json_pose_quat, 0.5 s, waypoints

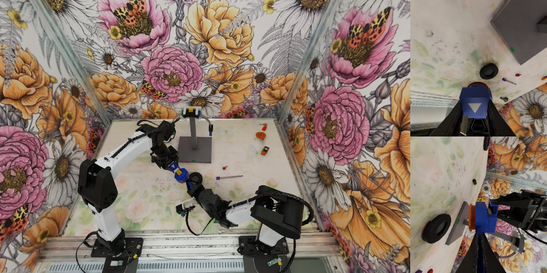R 233 11 119, 77 59 -23, 4 32 95, 7. L 305 86 141, -6 -29 -96, 63 -75 19, 37. Camera -140 -58 887, 64 -1 -77, -1 -100 0
{"right": {"position": [0.233, 0.011, 0.119], "rotation": [0.337, 0.265, 0.737, 0.522], "gripper": 0.007}, "left": {"position": [0.305, 0.086, 0.141], "rotation": [0.126, 0.933, 0.329, -0.076], "gripper": 0.037}}

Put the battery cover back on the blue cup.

{"right": {"position": [0.232, 0.013, 0.128], "rotation": [0.338, 0.263, 0.725, 0.540], "gripper": 0.000}, "left": {"position": [0.314, 0.090, 0.141], "rotation": [0.125, 0.933, 0.332, -0.061], "gripper": 0.000}}
